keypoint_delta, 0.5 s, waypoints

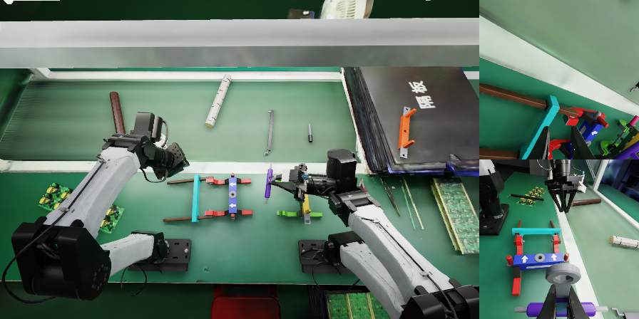R 88 615 187, -93 30 19, 15 -15 98, 12. L -192 665 254, 32 93 17, 79 -36 50, 23. Camera 773, -1 92 38, 100 2 0

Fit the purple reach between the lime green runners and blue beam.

R524509492501503475493511453 L479437494477500532465500534
